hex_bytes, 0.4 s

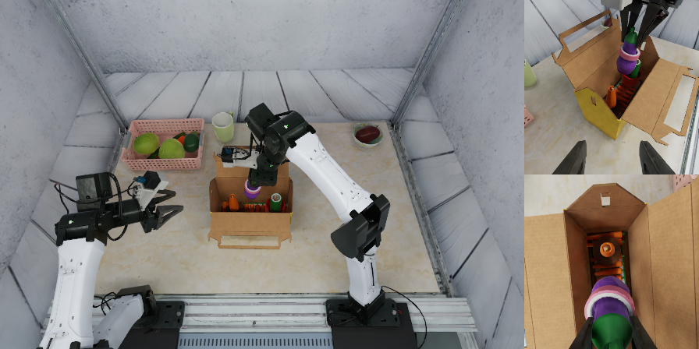R -33 691 441, -38 92 5, 10 -2 99, 30. L -233 667 363, 76 45 47, 54 -2 -84, 46. Camera 950, -1 83 55, 100 2 0

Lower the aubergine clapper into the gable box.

7EB80287E7EC78F7EEFFF80F8017EF80A803812838
